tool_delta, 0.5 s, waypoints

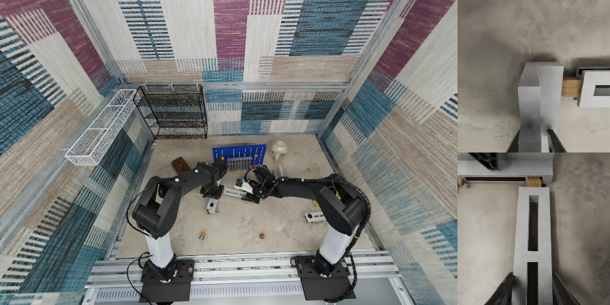R 67 782 354, -62 78 14, 24 2 97, 36. L -88 770 340, 1 100 1, 97 0 -25, 26. Camera 799, -1 77 63, 100 1 0

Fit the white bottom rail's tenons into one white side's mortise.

R506501504499499500497 L499499507501499500499
